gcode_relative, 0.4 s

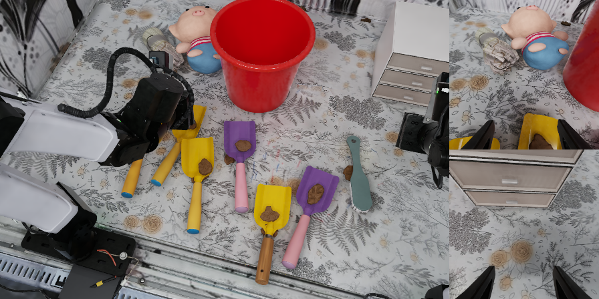R 374 -276 69, 70 -7 -71, -4 -100 6, 63. L 322 225 82, 85 7 -51, 13 -99 9, 65. Camera -148 -19 729, 49 14 -86, 26 -97 -1

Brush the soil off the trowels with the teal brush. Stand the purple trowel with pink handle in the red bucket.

T1 G91 G1 X-3.7 Y18.0 Z-0.8 A0.0 B8.1 C2.1 S48.7
T2 G91 G1 X-26.8 Y-37.5 Z-4.8 A-1.2 B2.8 C-0.4 S50.0
